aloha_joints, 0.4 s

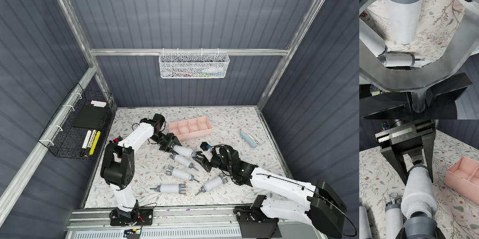R joints 47 66 33 9 -10 -4, 234 -17 184, 50 77 -39, 84 -54 0, 31. L joints -18 104 80 -62 49 -78, 289 74 155, -19 -74 -64, 87 -43 23, 43. Camera -127 74 900, 64 -1 -77, -2 -100 0
[-0.312, 1.824, 1.403, -1.078, 0.862, -1.368, 0.46, 0.824, 1.148, 0.568, 0.165, -0.172, -0.076, 0.33]

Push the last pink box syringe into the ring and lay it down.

[-0.340, 1.810, 1.371, -1.028, 0.864, -1.424, 0.30, 0.826, 1.150, 0.568, 0.166, -0.164, -0.076, 0.21]
